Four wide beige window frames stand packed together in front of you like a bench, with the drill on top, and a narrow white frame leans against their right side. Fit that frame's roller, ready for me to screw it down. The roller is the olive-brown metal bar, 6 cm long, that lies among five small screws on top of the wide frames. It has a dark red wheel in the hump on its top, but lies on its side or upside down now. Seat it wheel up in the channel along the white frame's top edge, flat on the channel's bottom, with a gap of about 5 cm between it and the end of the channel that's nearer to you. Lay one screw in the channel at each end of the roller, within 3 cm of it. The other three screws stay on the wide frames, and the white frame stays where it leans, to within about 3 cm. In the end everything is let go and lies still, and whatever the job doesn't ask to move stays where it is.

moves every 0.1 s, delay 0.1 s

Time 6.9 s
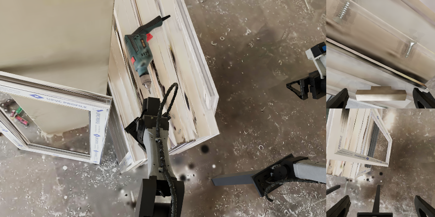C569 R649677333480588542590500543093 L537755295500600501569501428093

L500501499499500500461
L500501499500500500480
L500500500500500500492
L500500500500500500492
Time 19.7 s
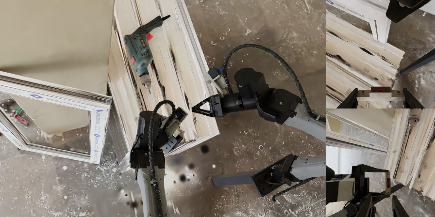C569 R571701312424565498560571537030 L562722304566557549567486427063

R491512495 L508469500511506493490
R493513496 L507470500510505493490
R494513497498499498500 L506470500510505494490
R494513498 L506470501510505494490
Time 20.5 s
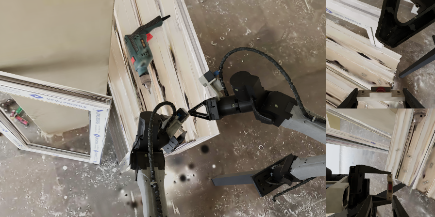C569 R569703310423564497559572536030 L563719303569553549565485425063

R497510499 L504475501508504496490
R497510499 L503478501507503496490
R498509499 L503484501505502498490
R499505500 L501491501503501499490
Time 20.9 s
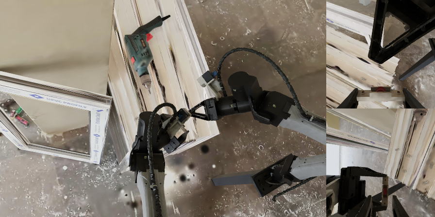C569 R568704310424565496559572536030 L564715303572548550562487423063

L501497501
hold
hold
hold
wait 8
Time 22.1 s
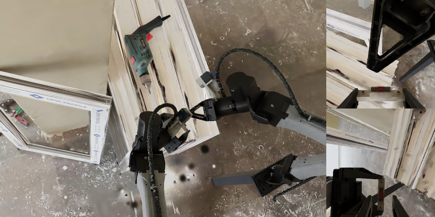C569 R568705310425565495560572536030 L564713304573546551562488422063

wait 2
R497504496500501499500
R495507492499501499500
R494509490
R494510491498502499500
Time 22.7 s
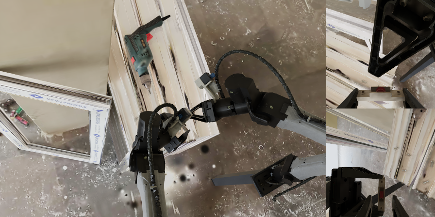C569 R567706308425566496560571536030 L564713304572546551562489422063

R495511493
R496511494
R497509496
R497508497
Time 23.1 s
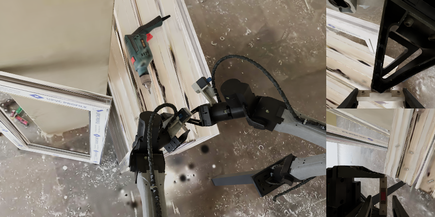C569 R565708306426567495561571534030 L564713304572546551562489422063

R496508497
R497508496
R498508496
R499506498
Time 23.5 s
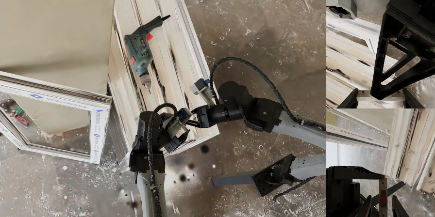C569 R564710305426567496562571534030 L564713304572546551562489422063

R499505499
R500504499
R500504498
R500504498
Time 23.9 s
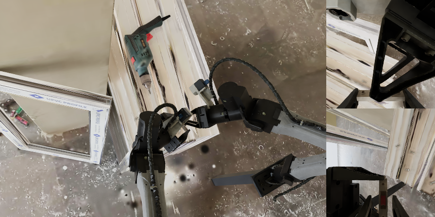C569 R564710305425566496562571534030 L564713304572546551562489422063

R500504498
R501504499
R501502499
hold
hold
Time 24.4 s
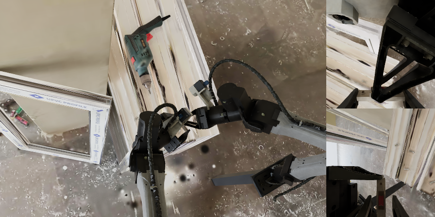C569 R564711305426567496562571534030 L564713304572546551562489422063

hold
R500500500500500500475
R500500500500500500475
R500500500500500500489
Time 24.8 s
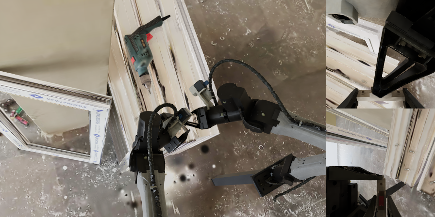C569 R564711305425567496562571534014 L564713304572547551562489422063

R500500500500500500494
R500500500500500500494
R500500500500500500494
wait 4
L500500501500500500526
L500500501500500500526
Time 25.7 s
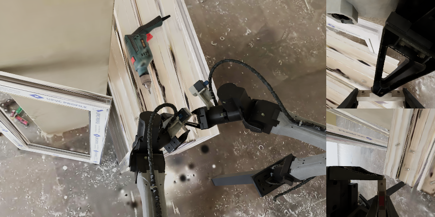C569 R564711305425567496562571534012 L564713304572547551562488422067

L500500500500500500518
hold
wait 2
R501498504502501497490 L489500494498497500500
R502496508504502493490 L478499489496494501500
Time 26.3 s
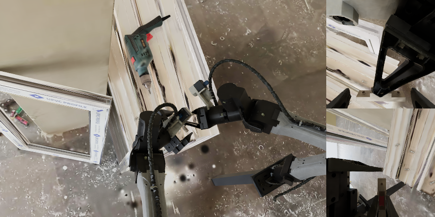C569 R564711305426567496562571534012 L564713304572546551562489422088

R502495513506503489490 L466493484492489502500
R501492516509503486490 L459489482489485503500
R503495514509502487490 L467494483489487503500
R507498514510503485490 L468493484488485504500
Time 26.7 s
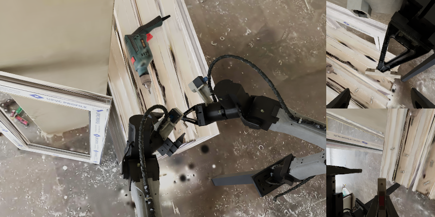C569 R563710308430572501568565534012 L556709302567549556569488428088

R510501516510503482490 L465492485487484504500
R508499515509503484490 L469492487488485503500
R509497517510503484490 L466489485488484504500
R513498517510503483490 L465490482487483504500
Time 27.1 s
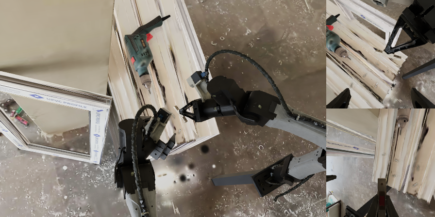C569 R563709313442581510578551537012 L545704298556556561580484442088

R512498515509502485490 L469493483488485503500
R513496517510502484490 L467491480489483503500
R515496519511503482490 L466492477488482503500
R513495517510502484490 L470493480489484503500
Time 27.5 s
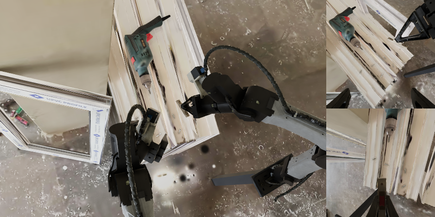C569 R565708317453586519585538538012 L535699294544563564588483456088

R516495518510502483490 L468490478489483504500
R519495519510502481490 L467491475488483504500
R517495517509502483490 L470494476489484503500
R519495519510502483490 L469492473489483503500
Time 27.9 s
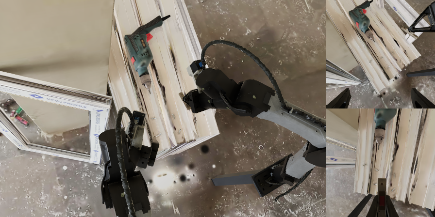C569 R566706323465589528590523538012 L525694289531570565595484473088

R523495520511503481490 L469492471488482503500
R520494518510502483490 L472493474489484503500
R521493521510502482490 L471492471490483503500
R524493522510503480490 L471493467489482503500
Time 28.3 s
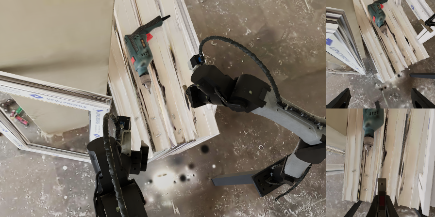C569 R569705328477590537593508537012 L516689283518575564598486489088

R523493521510503482490 L473495469490484503500
R527494522510503481490 L473492468490483503500
R530493524510503480490 L473492465489482503500
R526492523510503482490 L476494468490484503500
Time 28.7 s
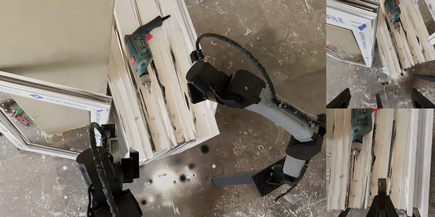C569 R571703334490589545593493535012 L508685276505580560599489506088

R529494527510504481490 L475494466489483503500
R533496528510504480490 L477495465489484503500
R532497529510504481490 L477495467490484502500
R529500523508504484490 L480497470490486502500
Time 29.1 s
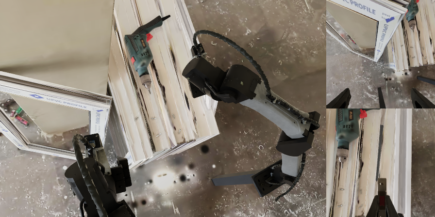C569 R576702340503585553592478531012 L500681267492583555597494523088

R524502518506503488490 L484500473491488501500
R519503513504502491490 L487501477492489501500
R517505511503501492490 L489503481492491500500
R514499509503501494490 L493503486494494500500
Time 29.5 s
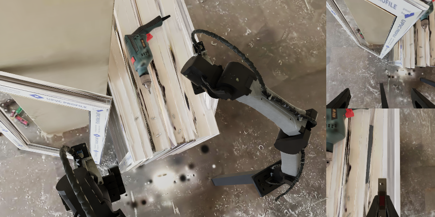C569 R580705344511582556590468528012 L495678261484586549594498534088

R513496508503501496490 L493503488495494500500
R512494507503501497490 L492504489495494500500
R513496507503501497490 L491503488495494500500
R514493507503501497490 L491502489495494500500
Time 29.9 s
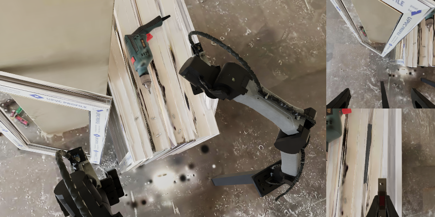C569 R580708345513582556590466529012 L494678258482586547593499538088

R514490506503501498490 L492502490495495500500
R513486506504501499490 L493504491495495499500
R513485505504501499490 L494506493495496499500
R513483505504501499490 L495507494495497499500
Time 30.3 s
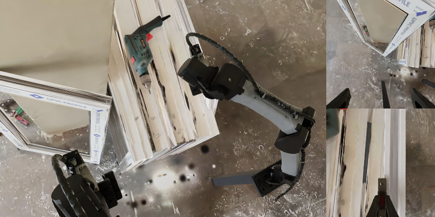C569 R581711345514582555589465529012 L492676256479587546591500541088

R513481505504501499490 L496506496496497499500
R513481505504501499490 L496506496496498499500
R513481504503502499490 L496506496497498499500
R513481504503502499490 L496506497497498499500
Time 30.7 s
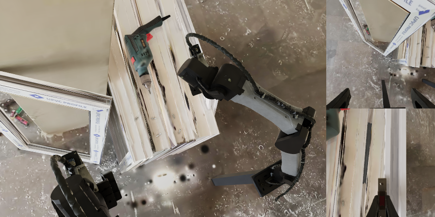C569 R581711346514582556589465529012 L492676256479587544591501542088

R512484503503501499490 L497505497497498499500
R508487502 L499504498
R504492501 L500503499
L500500499
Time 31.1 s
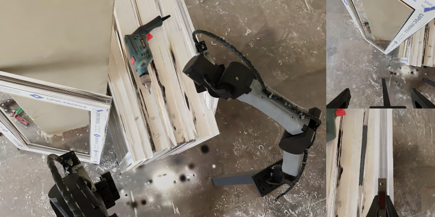C569 R584706347514580559590464527012 L491678255479588542590501543088

R500505500
R499505500
R499505500
R499505500
R499505500
R499505500
R499505500
R499505500
R499505500
R499504500
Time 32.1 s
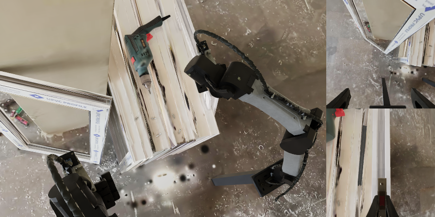C569 R584705347515580559589464527012 L491678255479589541590501543088

R498503500
R498503500
R499503500
R499502500
R499502500
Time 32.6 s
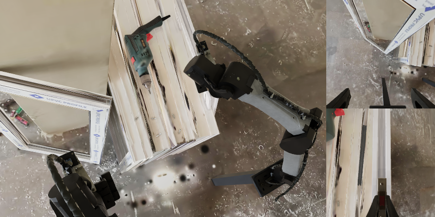C569 R584705347515580559589463527012 L491678255479589541590501543088

hold
hold
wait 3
R501502500
R502505501
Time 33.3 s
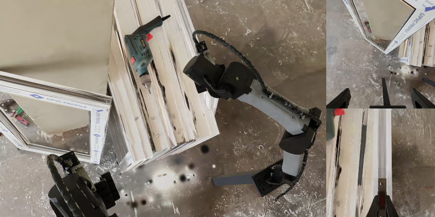C569 R584706347515580558589463527012 L491678255479589541590501543088

R503505501
R503502501
R502498501
R502496500
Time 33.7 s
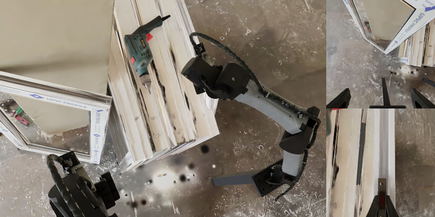C569 R585710347517580558588462527012 L491678255479589541590501543088

R504496499
R505496499
R505496499
R505496498
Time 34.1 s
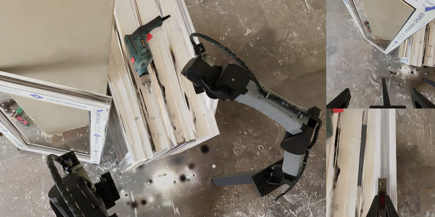C569 R584710348515579559589463527012 L491678255479589541590501543088

R505496499
R505496499
R505496498
R505496499
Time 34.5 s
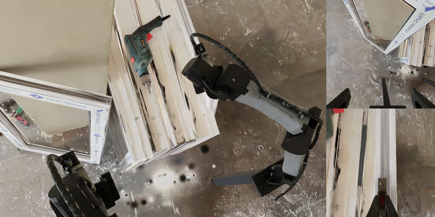C569 R584710348515579559589463527012 L491678255479589541590501543088

R504496499
R503496499
R503496499
R502496499
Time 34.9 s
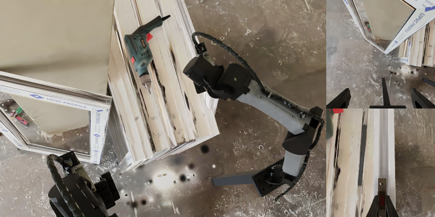C569 R585710348515580558589464527012 L491678255479589541590501543088

R501497499
R500497499
R498497500
R497496500
